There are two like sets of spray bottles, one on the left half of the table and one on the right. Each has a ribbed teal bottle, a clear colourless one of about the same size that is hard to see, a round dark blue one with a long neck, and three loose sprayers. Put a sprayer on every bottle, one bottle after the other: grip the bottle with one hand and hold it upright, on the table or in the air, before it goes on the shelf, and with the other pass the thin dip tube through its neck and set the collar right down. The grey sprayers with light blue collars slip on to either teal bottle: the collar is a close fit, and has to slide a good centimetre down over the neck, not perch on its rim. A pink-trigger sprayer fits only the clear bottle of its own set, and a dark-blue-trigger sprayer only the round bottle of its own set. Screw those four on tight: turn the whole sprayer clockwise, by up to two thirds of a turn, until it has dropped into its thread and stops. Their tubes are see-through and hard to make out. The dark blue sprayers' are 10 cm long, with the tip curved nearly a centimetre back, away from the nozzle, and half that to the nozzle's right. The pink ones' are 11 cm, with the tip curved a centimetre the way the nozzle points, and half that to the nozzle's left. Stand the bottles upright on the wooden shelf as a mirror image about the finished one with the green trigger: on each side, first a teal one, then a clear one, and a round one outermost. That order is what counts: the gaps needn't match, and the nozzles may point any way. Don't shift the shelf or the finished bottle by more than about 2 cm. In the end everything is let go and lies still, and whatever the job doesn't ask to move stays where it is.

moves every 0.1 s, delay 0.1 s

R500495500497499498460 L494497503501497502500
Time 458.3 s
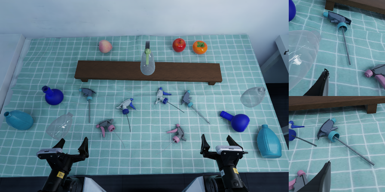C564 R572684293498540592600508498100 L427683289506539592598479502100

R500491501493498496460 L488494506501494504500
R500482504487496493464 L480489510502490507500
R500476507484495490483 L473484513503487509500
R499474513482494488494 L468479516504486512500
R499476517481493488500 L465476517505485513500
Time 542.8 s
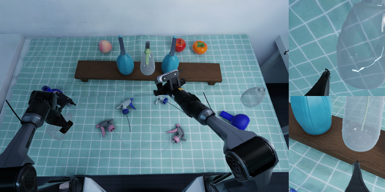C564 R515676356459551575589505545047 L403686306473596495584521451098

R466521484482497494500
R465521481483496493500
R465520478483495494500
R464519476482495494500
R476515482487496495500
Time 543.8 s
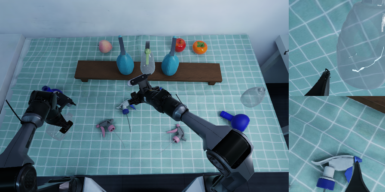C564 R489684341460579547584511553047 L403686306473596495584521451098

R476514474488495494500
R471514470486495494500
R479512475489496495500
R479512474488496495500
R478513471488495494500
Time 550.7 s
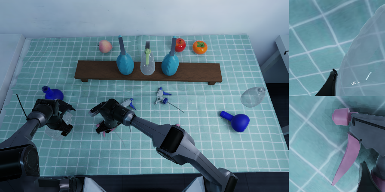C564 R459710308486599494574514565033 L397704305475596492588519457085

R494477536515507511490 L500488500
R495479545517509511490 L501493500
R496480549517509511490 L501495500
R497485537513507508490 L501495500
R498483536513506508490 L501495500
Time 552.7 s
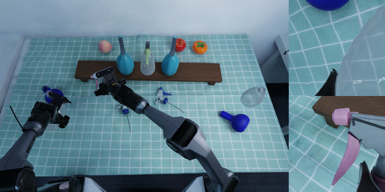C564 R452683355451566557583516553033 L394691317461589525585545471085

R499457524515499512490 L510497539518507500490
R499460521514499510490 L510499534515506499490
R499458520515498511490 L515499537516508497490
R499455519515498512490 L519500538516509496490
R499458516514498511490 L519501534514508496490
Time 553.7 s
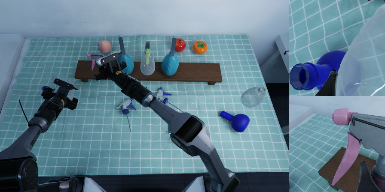C564 R451662369437534570577519560033 L403688343475573564584549477085

R500457505514494509490 L533503523510511490490
R500454502514493510490 L538503521510512488490
R501451500516491510490 L542504520510513486490
R500458498513492509490 L537504515507512488490
R501457495513490509490 L541504513507514486490
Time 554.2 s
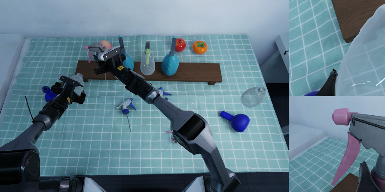C564 R450651371429516568570519569033 L414688352493564576587541474085

R501455493514489509490 L546504512507516485490
R500462493512491507490 L539503509505513487490
R501462489513489507490 L542503506505513485490
R501460485513487507490 L546502504506515483490
R502459480514483508490 L553501502507517480490
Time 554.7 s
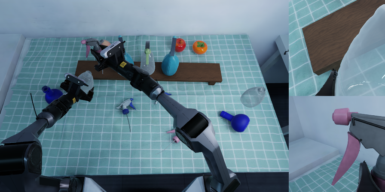C564 R449640370420501560560516579033 L427688357514557581588530463085

R503461477514482507490 L556499499507518479490
R503470482511487505490 L541500497504513484490
R503474481509487504490 L537498495504512485490
R503477480508487503490 L534498493504511485490
R504478479508487502490 L534498493504511485490
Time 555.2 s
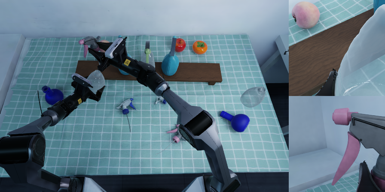C564 R449631365411489544543509590033 L441686358538544581586516451085

R505480480507488502490 L531497492504510485490
R505483482506489501490 L526495493504508486490
R504484483506490501490 L523495493504507488490
R504486485505492501490 L520496493504506489490
R504487487505493501490 L518497494503506491490
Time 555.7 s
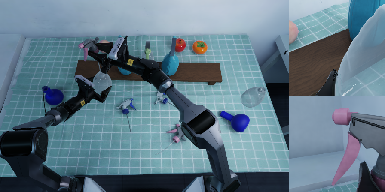C564 R450628360406486531531505595033 L449685357551532579583506444085

R505488487504493501490 L517497494503505491490
R505489486504493501490 L516496494504505491490
R506489486504492501490 L515495493504505490490
R505490488504494500490 L513497494503504492490
R504492492503496500490 L510498494502503495490
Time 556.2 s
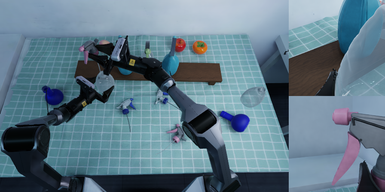C564 R451627356404485523523502597033 L453683357557523579581501441085

R503491494502498501490 L508500495501502496490
R503491495 L507501495500502497490
R503490495 L507501495500502497490
R503491495 L508501495500502497490
R503493496 L506501496500502498490
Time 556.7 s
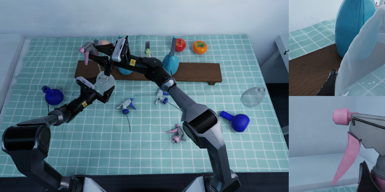C564 R451626355403485521521501598033 L454682356558521579580500440085

R502496499 L504501498
hold
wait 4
R501504501501500500490
R502506502503500500490
R503512503504500500490
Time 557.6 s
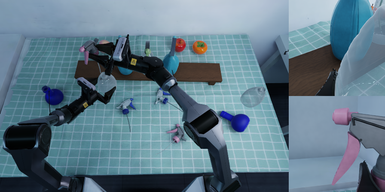C564 R452624354403483520520500598033 L455682356559520578580499439085

R503519504504500500490
R501527503
R499533501
R498538499
R498541497
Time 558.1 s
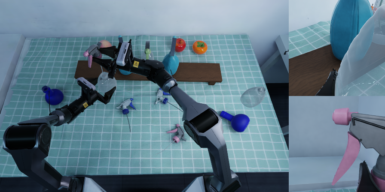C564 R453630355404481519520496598033 L455682356559520578580499439085

R497543497
R496544496
R496543497
R496541497
R496534497
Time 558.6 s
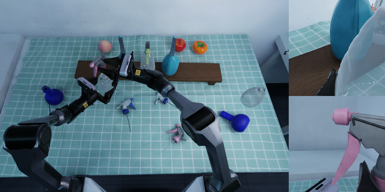C564 R454646355404482520521496598033 L455682356559520578580499439085

R496527497
R496521497
R496517497
R495515499
R493514501
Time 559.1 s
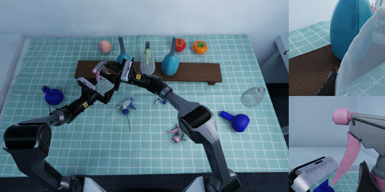C564 R454654355404482520521496598033 L455682356559520578580499439085

R493512498
R492508495
R495506490
R498507488
R502508490
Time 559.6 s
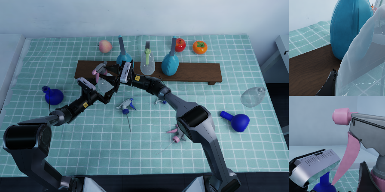C564 R452658355404482520521497598033 L455683356559520578580499439085

R505506494
R503503499
R502503502
R501502504 L498499500
R498503503 L498499500
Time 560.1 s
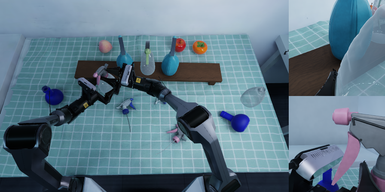C564 R453659353404482520521497598033 L456683356560520578579500439085

R496505501
R496507500
R496507499
R496507499
R496507499
R496507499
R496508499
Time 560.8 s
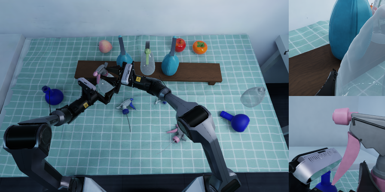C564 R453658354404481519520496598033 L456683356560520578579499439085

R497507499
R498506499
R499505500
R500504501 L502499500
R500503501 L502499500
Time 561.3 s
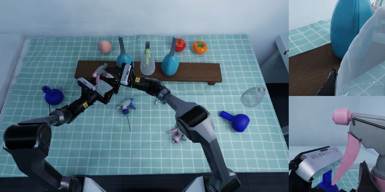C564 R452659353404481519520496598033 L455683356559520578580499440085

hold
R501497500
R501496500
R501496500
R501497500
R501497500
R501497500
R501497500
R501498500
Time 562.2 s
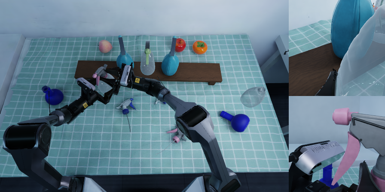C564 R452661354403483519520496598033 L455683356559520578580499440085

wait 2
R500500501
R499501500
R499501500500500500517
R499500500500500500517
R500500500500500500515
L498499501
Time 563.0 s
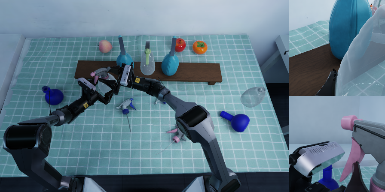C564 R452660354403483519520496598048 L456683355560520578579500439085

L497499501
L497500501
L497500501
L498500501
hold
R506502499
R512503498
R524500495500501499500
